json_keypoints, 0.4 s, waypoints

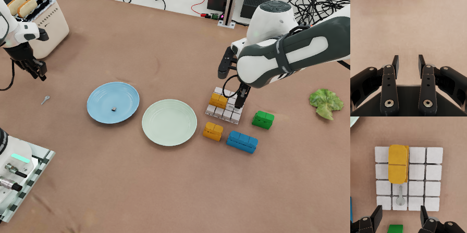R 443 -142 75, -1 -1 -100, 100 -8 -1, 62. L 326 633 58, 0 0 -100, -3 -100 0, 35. Camera -98 -70 719, 52 17 -84, 31 -95 0
{"right": {"points": [444.3, -141.2, 194.9, 402.6, -138.7, 75.2, 484.2, -145.7, 74.7]}, "left": {"points": [325.5, 633.0, 178.0, 325.1, 605.6, 58.0, 326.7, 660.3, 57.9]}}

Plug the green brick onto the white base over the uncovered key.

{"right": {"points": [419.9, -239.9, 209.8, 377.8, -236.2, 90.1, 459.8, -243.8, 89.4]}, "left": {"points": [325.7, 633.1, 177.9, 325.1, 605.9, 57.9, 326.7, 660.0, 57.9]}}
